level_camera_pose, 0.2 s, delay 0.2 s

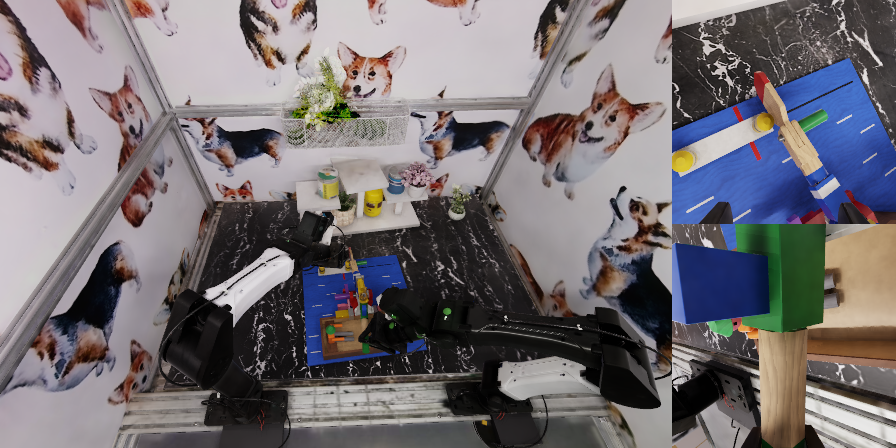R 64 734 263, -63 77 9, 75 64 -15, 17. L -11 692 492, 44 76 48, 89 -32 -32, 55. Camera 863, -1 75 66, 100 2 0
R516683316437577509575564485017 L497673373544576548589468468055

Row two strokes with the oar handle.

R510683318439577520572564474014 L497673373544576548589468468054
